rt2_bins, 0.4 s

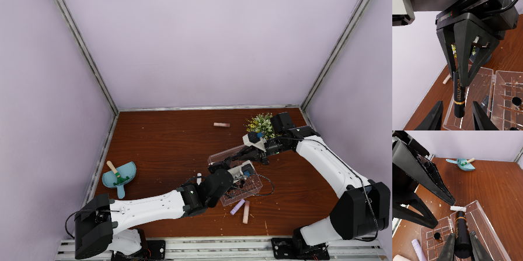R 275 -90 225, -3 90 -44, 100 6 5, 18. L 242 -53 229, 80 -51 -30, -57 -52 -64, 37. Camera -115 67 868, 63 1 -78, -1 -100 -2

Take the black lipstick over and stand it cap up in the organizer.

0 119 111 120 82 128 128 255 116 141 127 129 127 129 149
